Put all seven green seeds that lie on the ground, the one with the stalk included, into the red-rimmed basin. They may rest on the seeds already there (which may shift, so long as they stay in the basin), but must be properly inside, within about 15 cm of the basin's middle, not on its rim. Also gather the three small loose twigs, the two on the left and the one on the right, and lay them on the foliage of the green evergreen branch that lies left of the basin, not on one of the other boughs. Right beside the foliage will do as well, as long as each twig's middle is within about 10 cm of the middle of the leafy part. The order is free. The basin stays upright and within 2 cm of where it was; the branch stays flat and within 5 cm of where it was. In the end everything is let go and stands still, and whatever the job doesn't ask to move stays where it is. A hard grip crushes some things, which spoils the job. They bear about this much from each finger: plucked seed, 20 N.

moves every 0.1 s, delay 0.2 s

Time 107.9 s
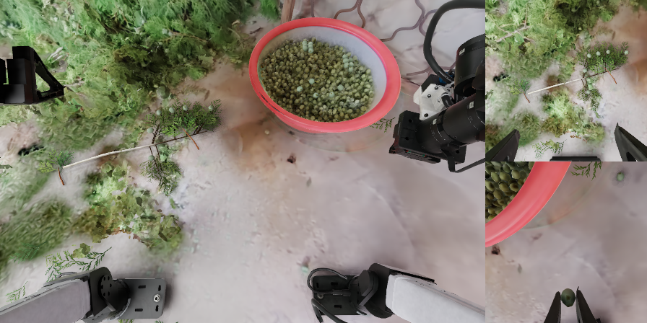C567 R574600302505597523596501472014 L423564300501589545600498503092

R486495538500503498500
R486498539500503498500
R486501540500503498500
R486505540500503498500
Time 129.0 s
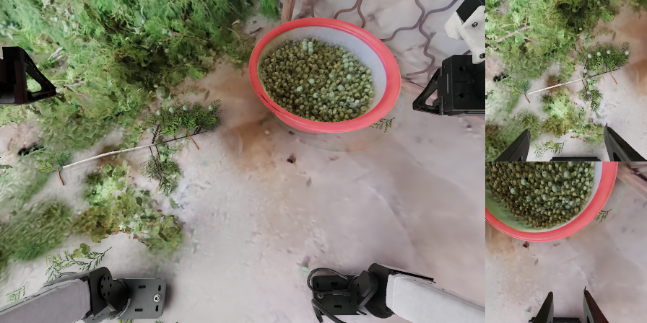C567 R570573303498592539600501502028 L421566301500589545600498505053

L478532493495492498488
L479533492495492498500
L478534493495491498500
L478534492495491498500
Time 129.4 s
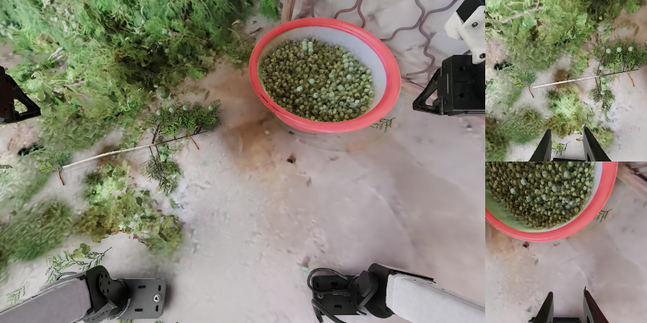C567 R570573303498592539600501502028 L412579299497592538599497517028

L478535492495490498500
L477538493494489498500
L478539493493489498500
L477541492492489498500
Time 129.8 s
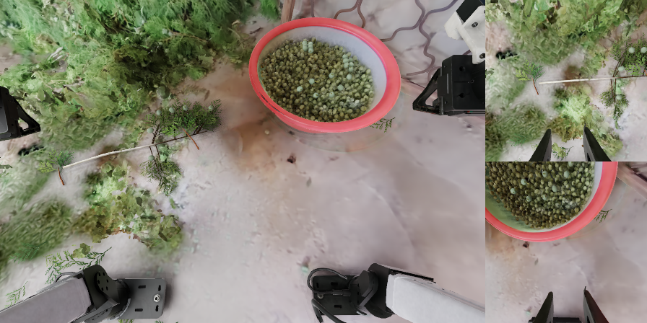C567 R570573303498592539600501502028 L405589298494594535596496527028

L477542491491488498500
L477541491492488498500
L478542491492487498500
L479543491492487498500
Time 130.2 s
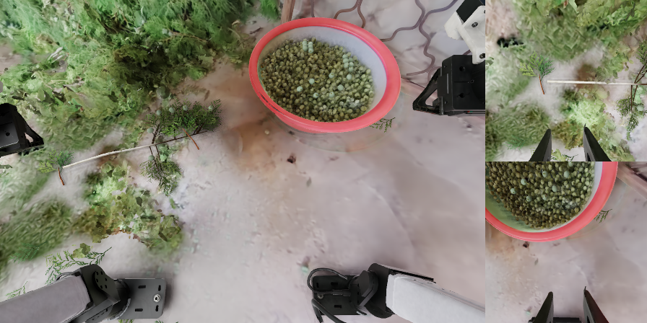C567 R570573303498592539600501502028 L398601297493596529593496537028

L480542490491487497500
L482542489491487497500
L484540490492488498500
L487536490493489498500
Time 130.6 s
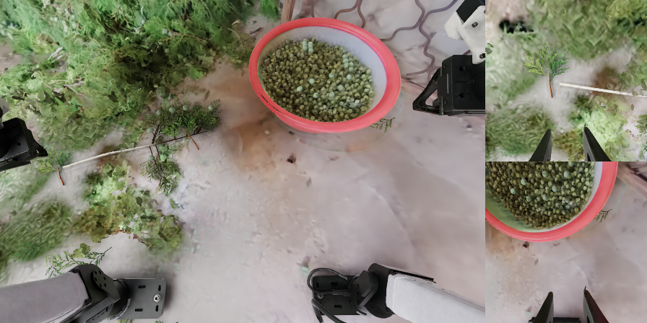C567 R570573303498592539600501502028 L392612296492597522588497547028

L490531490493490498500
L493523491495492499500
L495520492496494500500
L496518493496496500500
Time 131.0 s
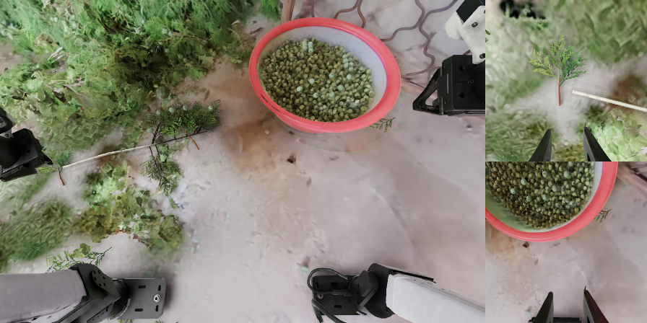C567 R570573303498592539600501502028 L389621295491598517584498555028

L497519492496497499500
L497518492496497499500
L498517492497497499500
L498516493497497499500
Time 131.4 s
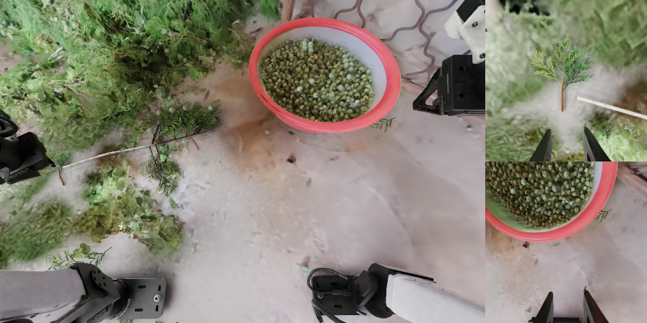C567 R570573303498592539600501502028 L388624295491598516583498556028

L498516492497497499500
L498515493497497499500
L499512493497498499500
L500509493497498499500
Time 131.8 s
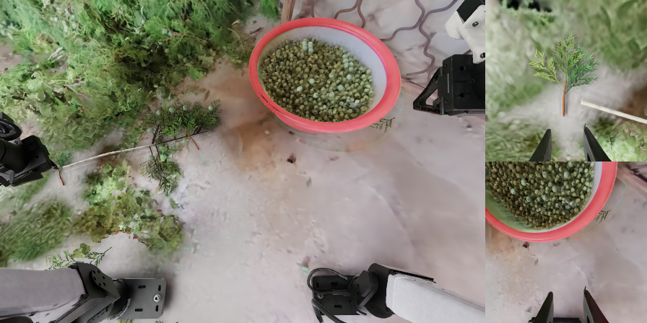C567 R570573303498592539600501502028 L387627295491598516583498556028

L500508493497498499500
L500508493497498499500
L500508493497498499500
L499507494497498500500
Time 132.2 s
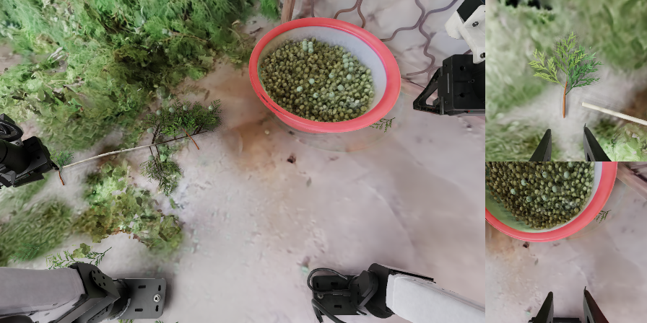C567 R570573303498592539600501502028 L387628294491598515582498557028

L499504497
L499501499
hold
hold
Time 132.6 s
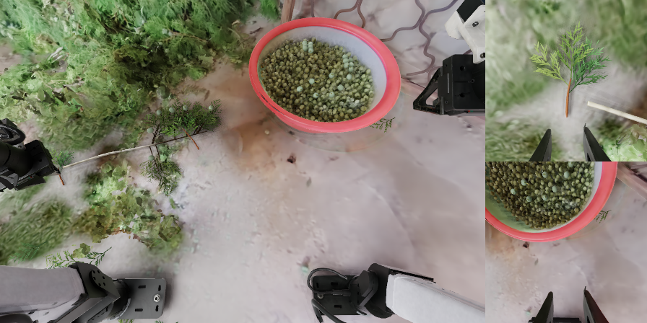C567 R570573303498592539600501502028 L387629293491599513581500558028

hold
L500505500500501500500
L500509501500502499500
L500516500500503499500
L500520499500503499500
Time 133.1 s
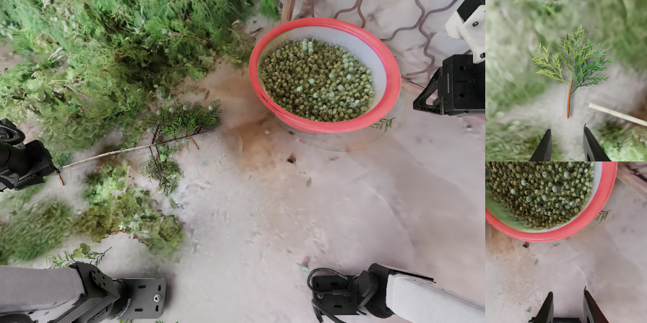C567 R570573303498592539600501502028 L387630293490599513581500558028

L502521498500504499500
L503520499499504498500
L503514499500503498500
L502509500
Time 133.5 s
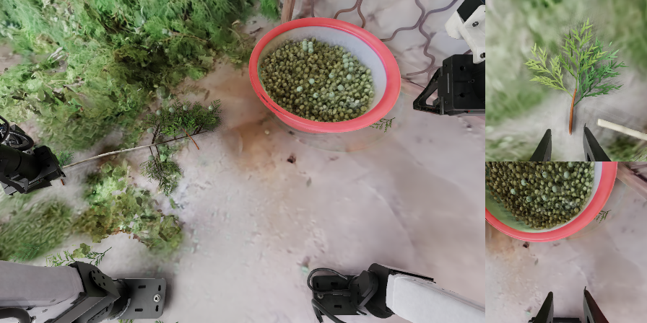C567 R570573303498592539600501502028 L386638293491599513582500557028

L502503500
L502503500
L503503500500502499495
L502503500500502499495
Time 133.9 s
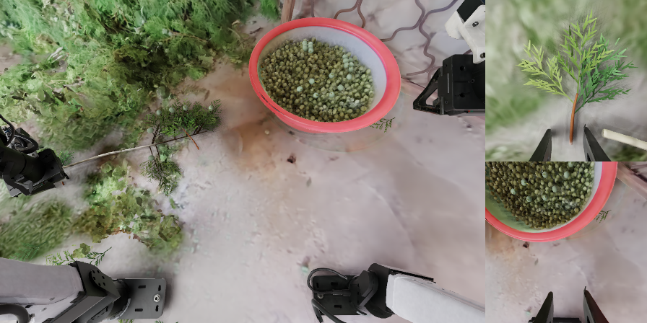C567 R570573303498592539600501502028 L386639293491599513582500557028

L503503499500502499492
L503503499500502499492
L504503499499502498492
L504503498499502498492
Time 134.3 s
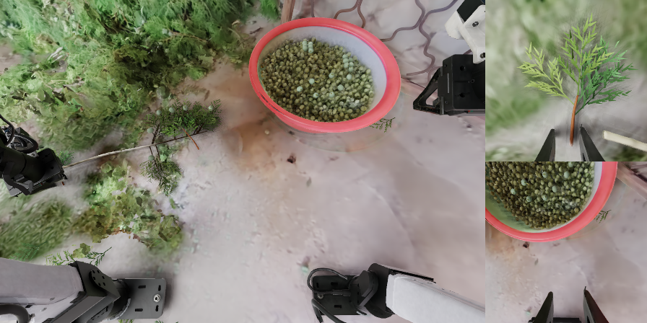C567 R570573303498592539600501502028 L386639294490599514582500557017

L504503498499502498493
L504503499499501498495
L505503500500501498495
L506503500500501497495
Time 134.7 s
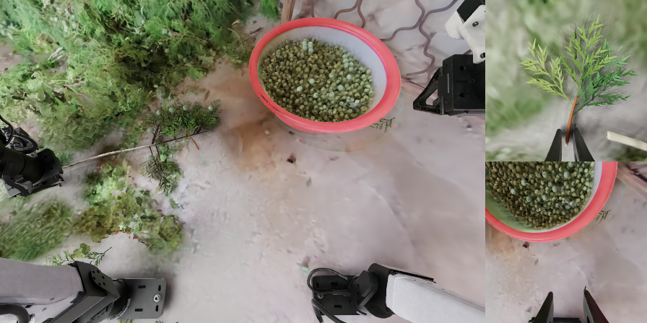C567 R570573303498592539600501502028 L385639293489598513583502556005

L507503501500501497500
L508503501501501496500
L508503501501501496500
L508503501501501496500
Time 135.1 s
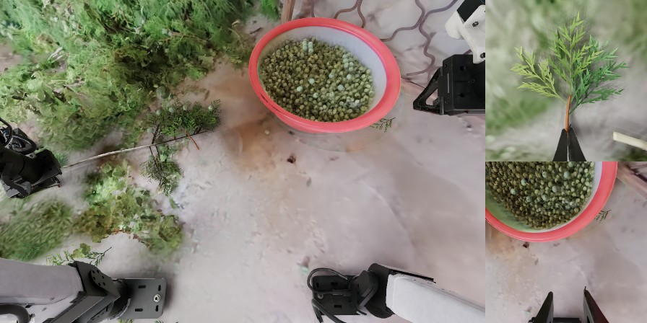C567 R570573303498592539600501502028 L384639293488598513582503557000

L505499502501502496500
L503496503501502496500
L497491504501501497500
L491486506
L489465507
L487445509
L486450515506501503500
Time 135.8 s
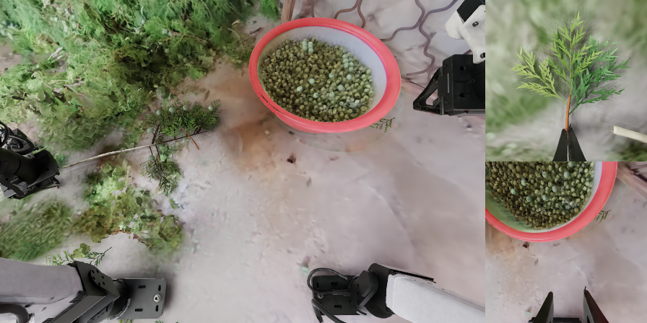C567 R570573303498592539600501502028 L385637290494599508583500556000

L485461519509501506500
L490474514508501505500
L492479510506501504500
L493479510506500504500
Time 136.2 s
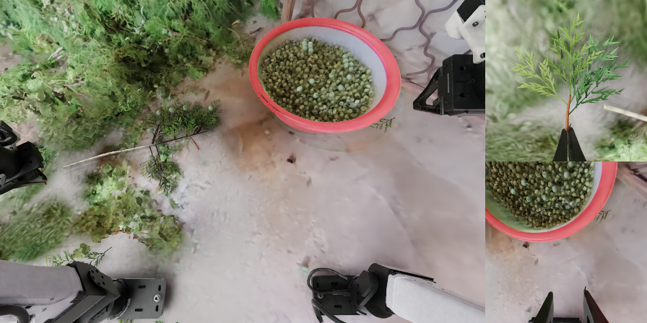C567 R570573303498592539600501502028 L383630291495600508583500556000

L492479510506500504500
L493481510505500504500
L495488507504500502500
L498495503
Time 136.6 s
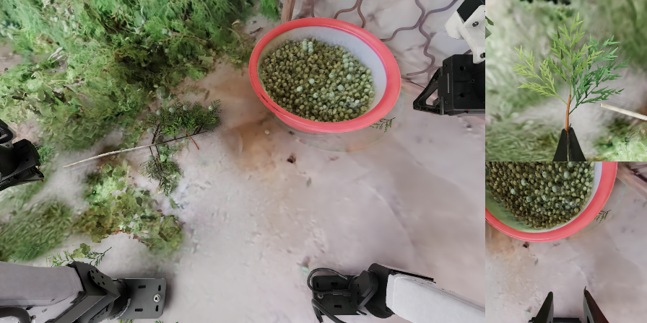C567 R570573303498592539600501502028 L382626293492599512583500556000

L500499500
hold
L504488501
L508476502500501500500
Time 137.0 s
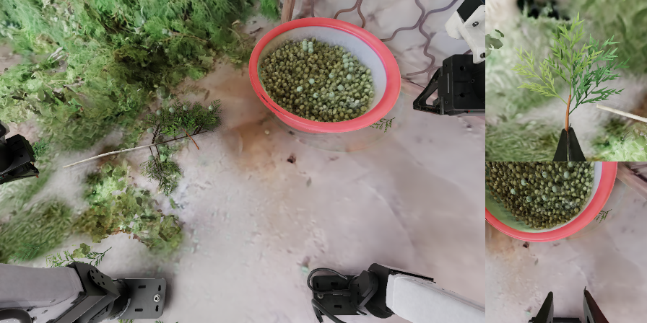C567 R570573303498592539600501502028 L382625294492599513583499556000

L525465510501503501500
L539462516502505502500
L547472518502505502500
L543482515501503502500
